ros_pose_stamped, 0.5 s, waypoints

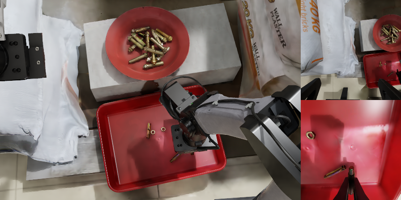R 183 -123 50, -3 -1 -100, 7 -100 1, 8. L 277 206 407, 47 1 -88, -1 -100 -1, 92. Camera 1 -13 907, 34 -1 -94, -7 -100 -1
right_pose: {position: {x: 0.1834, y: -0.1225, z: 0.0503}, orientation: {x: 0.999, y: 0.033, z: -0.013, w: 0.005}}
right_gripper: {position: 0.0082}
left_pose: {position: {x: 0.2771, y: 0.2061, z: 0.4071}, orientation: {x: -0.970, y: 0.005, z: -0.243, w: 0.005}}
left_gripper: {position: 0.0920}

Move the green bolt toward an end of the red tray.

right_pose: {position: {x: 0.1699, y: -0.1483, z: 0.0220}, orientation: {x: 0.997, y: 0.071, z: -0.004, w: 0.002}}
right_gripper: {position: 0.0000}
left_pose: {position: {x: 0.2763, y: 0.2010, z: 0.4032}, orientation: {x: -0.971, y: 0.016, z: -0.240, w: 0.006}}
